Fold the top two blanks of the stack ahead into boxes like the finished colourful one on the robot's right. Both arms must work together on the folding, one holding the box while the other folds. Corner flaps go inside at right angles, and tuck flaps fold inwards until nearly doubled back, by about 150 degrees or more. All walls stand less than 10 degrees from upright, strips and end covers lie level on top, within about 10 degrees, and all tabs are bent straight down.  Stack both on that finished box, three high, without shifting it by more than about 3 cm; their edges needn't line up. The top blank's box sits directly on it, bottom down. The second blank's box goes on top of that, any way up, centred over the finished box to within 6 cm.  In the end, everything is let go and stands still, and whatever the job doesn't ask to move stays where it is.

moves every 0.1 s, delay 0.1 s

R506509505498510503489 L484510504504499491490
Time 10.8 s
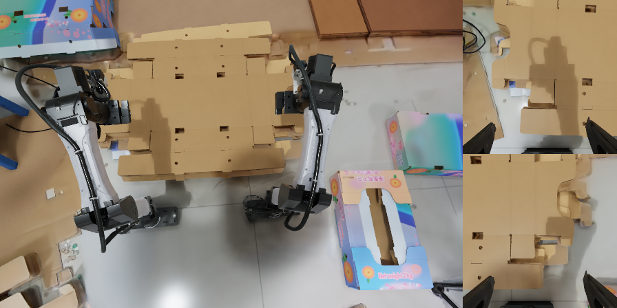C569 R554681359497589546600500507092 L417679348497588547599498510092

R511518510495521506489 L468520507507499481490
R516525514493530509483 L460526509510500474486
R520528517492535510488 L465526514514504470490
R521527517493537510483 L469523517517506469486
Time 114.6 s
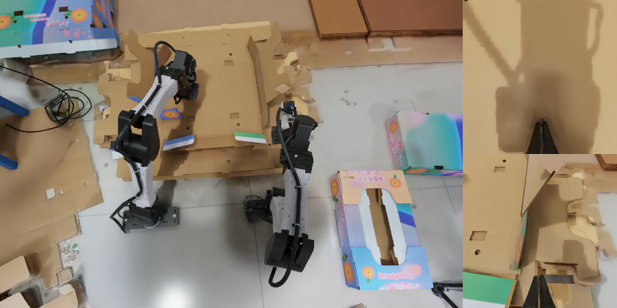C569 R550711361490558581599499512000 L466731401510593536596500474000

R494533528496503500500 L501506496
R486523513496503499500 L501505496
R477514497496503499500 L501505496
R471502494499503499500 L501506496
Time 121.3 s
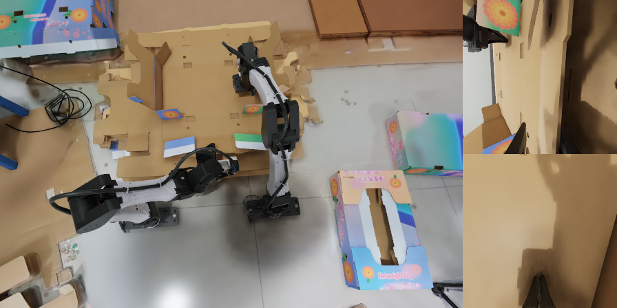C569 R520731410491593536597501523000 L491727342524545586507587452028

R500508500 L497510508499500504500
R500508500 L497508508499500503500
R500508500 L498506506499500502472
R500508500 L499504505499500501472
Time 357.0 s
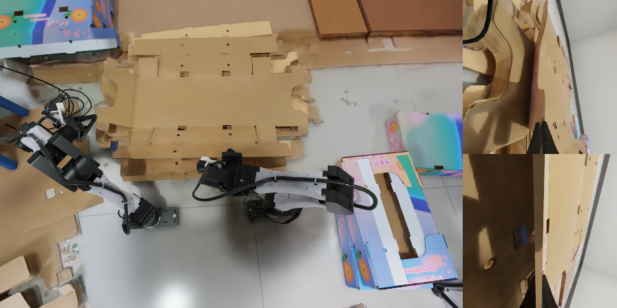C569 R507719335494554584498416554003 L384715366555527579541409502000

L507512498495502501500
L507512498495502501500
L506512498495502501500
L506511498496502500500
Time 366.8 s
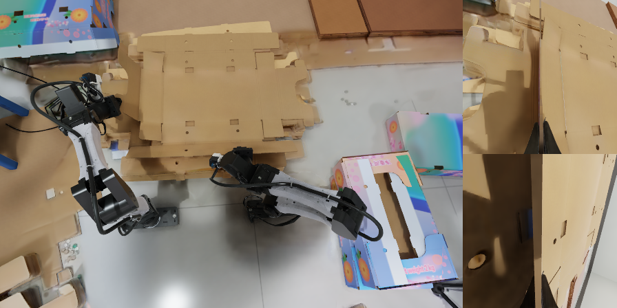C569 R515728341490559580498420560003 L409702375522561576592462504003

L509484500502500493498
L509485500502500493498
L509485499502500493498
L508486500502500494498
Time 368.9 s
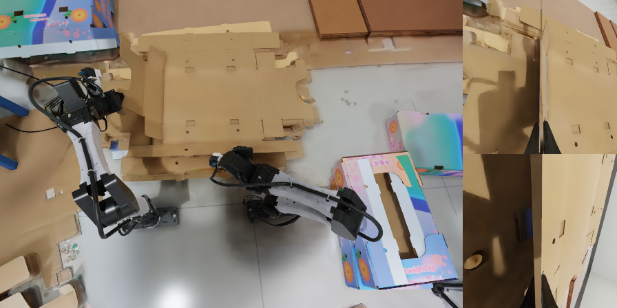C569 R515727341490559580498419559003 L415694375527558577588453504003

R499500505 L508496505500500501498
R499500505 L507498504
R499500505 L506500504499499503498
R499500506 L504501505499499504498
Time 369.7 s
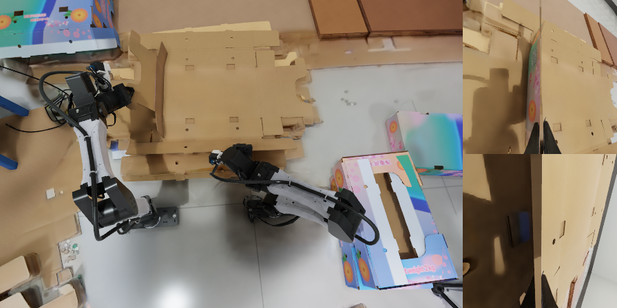C569 R515727344489559580498420560003 L424690378532556576585448502003

R500500504 L500504503
R500500503 L498504502499499502525
R500500502 L498505501499499501525
L495504502500500504516
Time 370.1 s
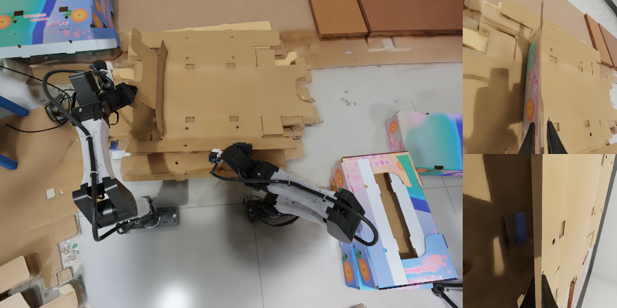C569 R514726345489559580500419559003 L426690379533556576584446503018

R503504500499499497498 L489504503501499507500
R503504500499499496498 L489504503502500508500
R503504500499499496498 L490504503502500508500
R502503500499499497498 L488496492501500507500
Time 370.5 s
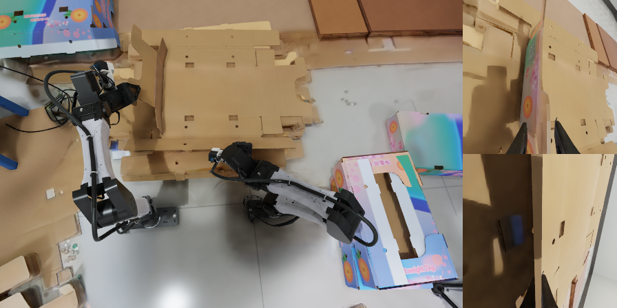C569 R514726345488559580501419559003 L427690379534556576584445503026

R502502500 L486489480500500505500
R502502499 L483479472501500503500
R501502499 L484463471506501503500
R501502499 L495468471515495504507
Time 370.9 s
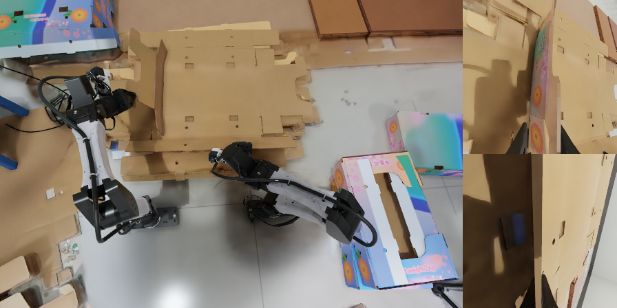C569 R514727345489559580499420560003 L422692372531562572584447509026

R501502499 L505482470521489505507
L513503463519483502510
L510517463515478497507
R501502499 L508522466513475495510
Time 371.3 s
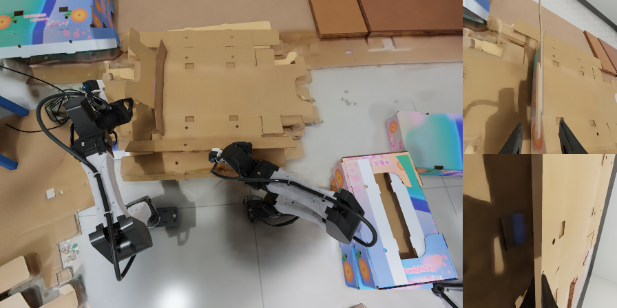C569 R514727345489559580499420560003 L424687362519544588588453504037

R501502499 L504523467513473495507
L496515479509479495500
L488508490504484496500
L487503498500489497500
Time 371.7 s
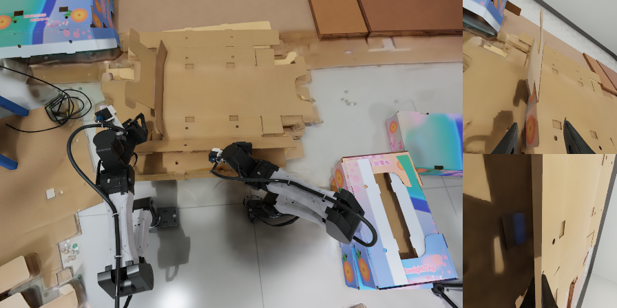C569 R514727345489559580498420560003 L429692353504529596586450511044

L492503499499493498500
L495501499500496498500
L497501499500497498500
hold
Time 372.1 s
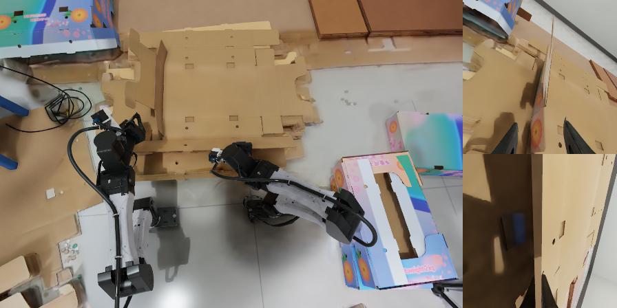C569 R514727345489559580498420560003 L426693353498530596584449518044

hold
hold
hold
hold
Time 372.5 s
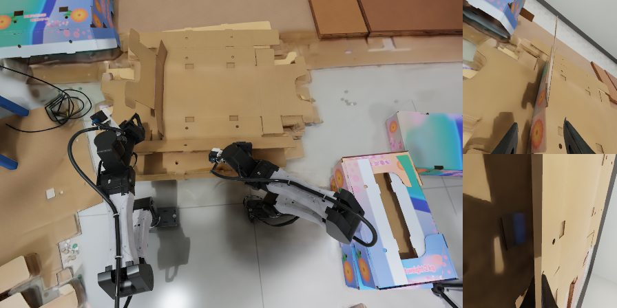C569 R514727345489559580498420560003 L426693353496530595583448519044

hold
L499498509500501500496
L497496519499501500500
L496495527499501499493
L496490530500500499495
L496481530503500500495
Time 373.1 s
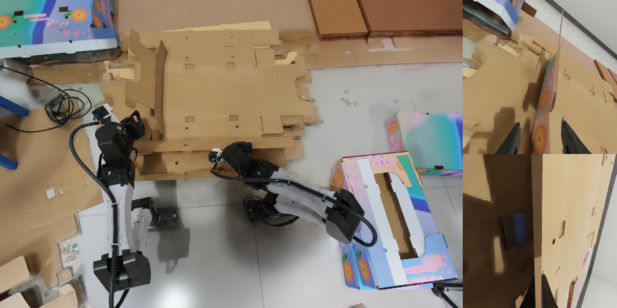C569 R514727345489559580498420560003 L424697358497534594583448521038

L497480530503500501500
L498480521503499500487
L499482511502497500488
L499481505503496499482
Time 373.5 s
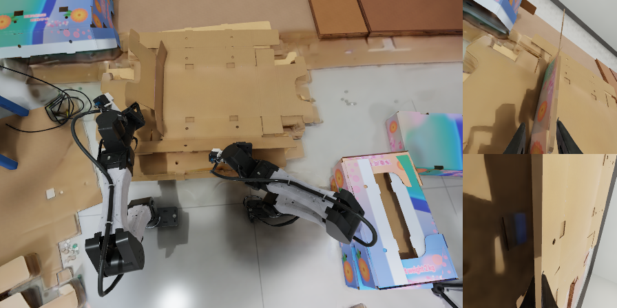C569 R514727345489560579498420560003 L424696366498536593582448522027

L499482504502496499487
L498484504501495499482
L498484504501495499488
L497486504501496500500
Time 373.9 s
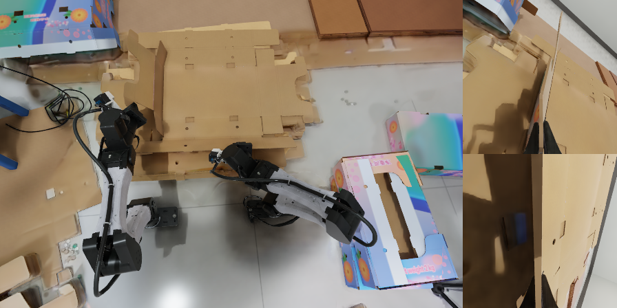C569 R515727345489560579498420560003 L425695366496536593581447525003

L496486504502497500500
L498486504498491500500
L500485504494485501498
L499484504492481501498
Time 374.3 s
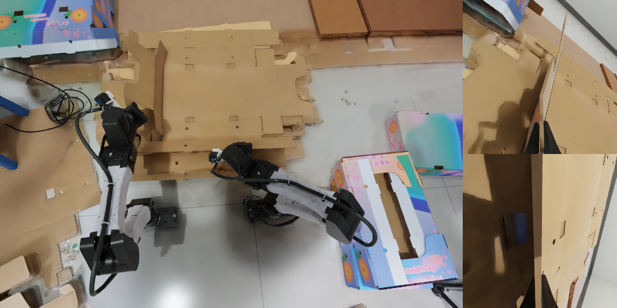C569 R514727345489560579498420560003 L426694367491540591579447531003

L498485504492479500498
L496486504492478499498
L496487504493477499498
L495487504493476499498
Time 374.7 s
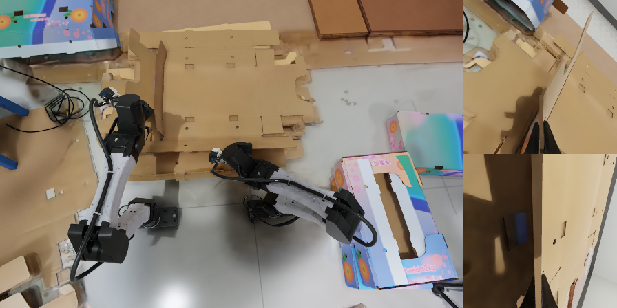C569 R514727345489560579498420560003 L427693367474552581571454553003

L495487504493477499498
L495487504493477499498
L495487504493477499498
L496487505494477500498
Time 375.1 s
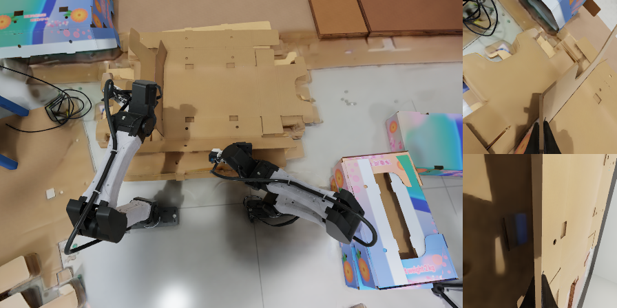C569 R514727345488560579499420560003 L428693367458563565556461573003

L496488506494477500498
L496489506494477500498
L497490507494478500498
L497490507494479500498
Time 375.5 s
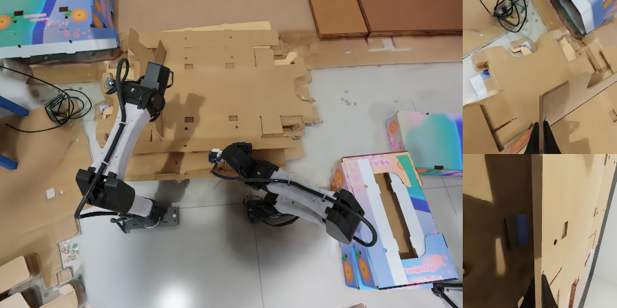C569 R514727345488560579499421561003 L428692368446572544536472589003

R501499501 L498491507494479500498
R501499501 L498492507498485501498
R502498501 L498494507502492501498
R502498501 L497493506504496501514
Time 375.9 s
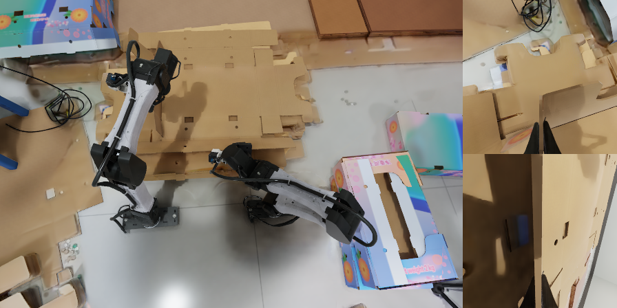C569 R514727345488560579498421561003 L428691368440576525519482597003

R501498501 L497492505504498501509
L497493505504498502505
L497494504502499502500
R501498501 L497495503
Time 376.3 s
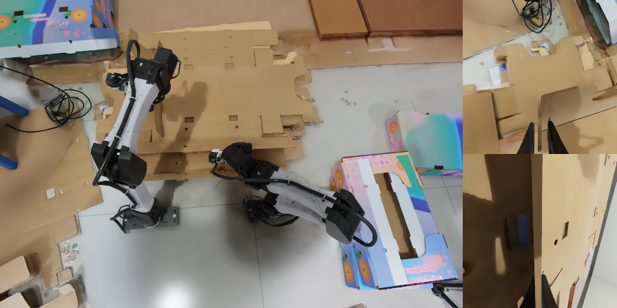C569 R514727345488560579498420561003 L427690369440575526517480597012

R501498501 L498498503
L499500502500500501511
L500501501500500500511
L500500500500500500506
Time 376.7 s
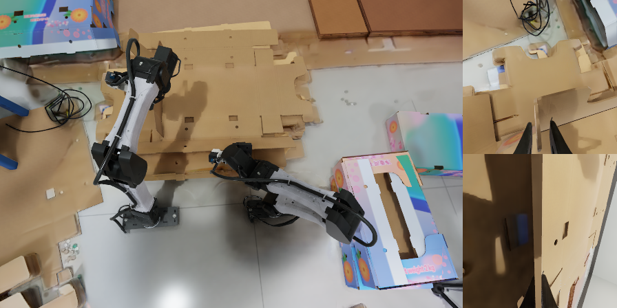C569 R514727345488560579498420560003 L427689369439574527517479596019

hold
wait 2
L506497498
L512493496
L512494503503502499500
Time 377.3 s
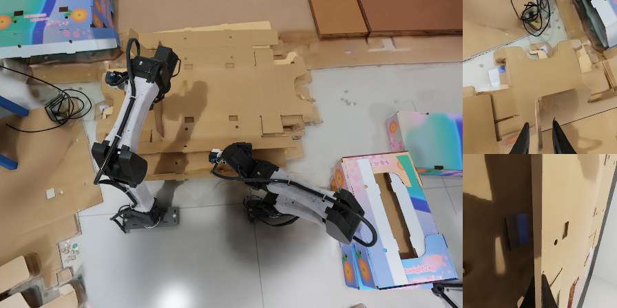C569 R514727345488560579498420560003 L428689369438574526517480596021

L509496510505503499500
L504497512504503500500
L503497512502502500500
L502497510
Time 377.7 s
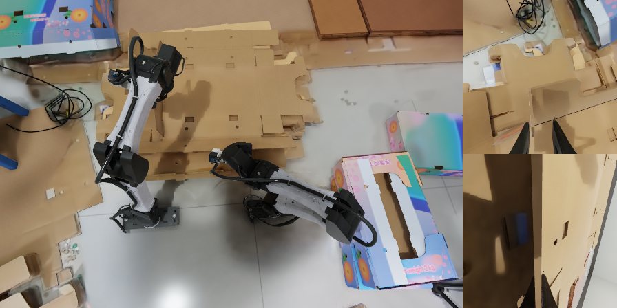C569 R514727345489560579498420560003 L430687371440574530518476595021

L501499506
L511488495504506501500
L522475487508509500500
L520480480506519503500
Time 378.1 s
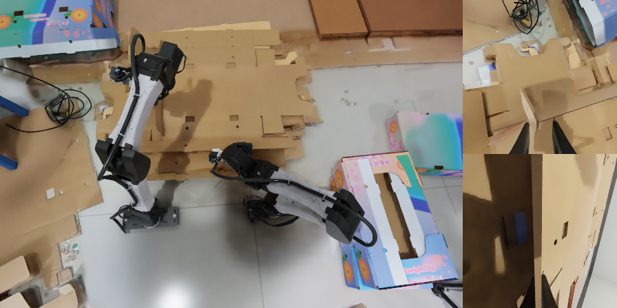C569 R515727345489560579499420560003 L433686373440573533520474594021

L511488473503525507500
L502498469498530512496
L500505470494533516500
L502510471492536518495
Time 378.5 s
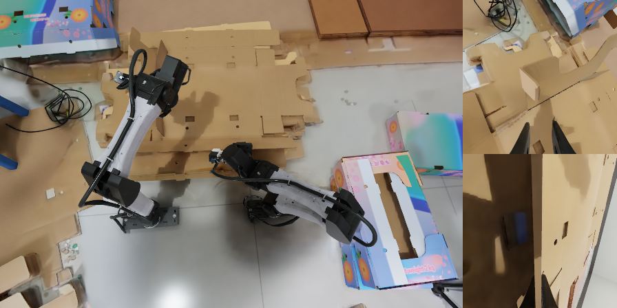C569 R515727345489560579499420560003 L438683368448567553543466584020

L503512471491537519500
L504513471491537519495
L506515472491538518500
L505519472491539518495
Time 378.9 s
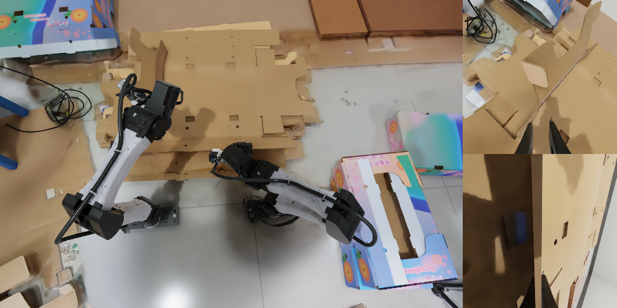C569 R515727345489560579499420560003 L438685360459561568573477565014

L505523472491539517500
L498533471492540516500
L491542471493539515500
L480556471493536513489
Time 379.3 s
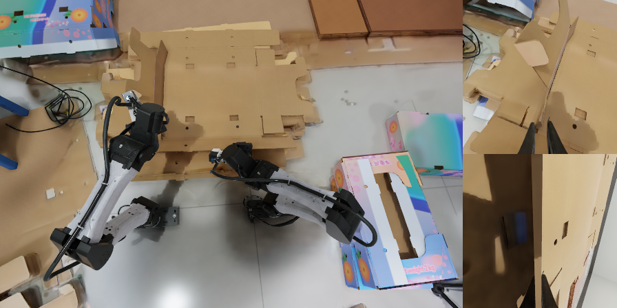C569 R515727345489560579499420560003 L437691351475558577592490537011

L476563474494535509489
L491548483494529506500
L513527493496526503500
L523509501500521501500
